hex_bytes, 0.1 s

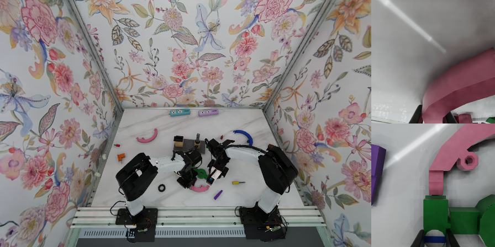R 160 865 316, -20 94 -28, -82 -1 57, 21. L 33 875 271, 24 94 -24, 70 1 72, 18. Camera 892, 0 77 63, 100 0 0

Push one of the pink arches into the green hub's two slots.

800800800800800800FFF80980C803800800800FFF
